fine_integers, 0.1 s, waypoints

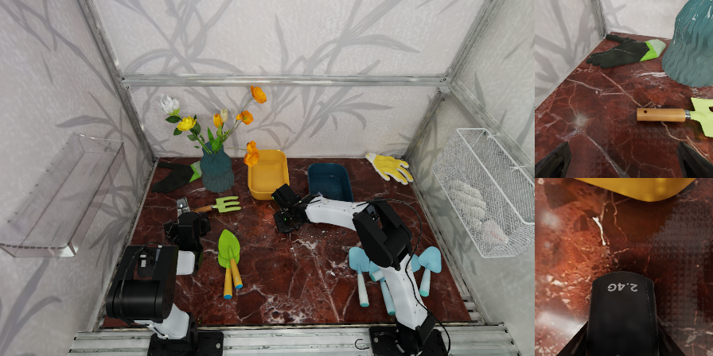R 400 8 17, 41 14 -90, 33 -94 0, 51. L 371 353 93, 84 33 -43, 35 -94 -4, 92. Camera -155 98 900, 66 -3 -75, -2 -100 1
39998,812,1735,-29542,-5002,-6726,5142,37051,35287,9342,-24469,-4071,-15399,9200

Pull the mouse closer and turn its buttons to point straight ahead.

38987,1196,3218,-27111,-10376,-6603,1004,37056,35289,9351,-24466,-4072,-15403,9200
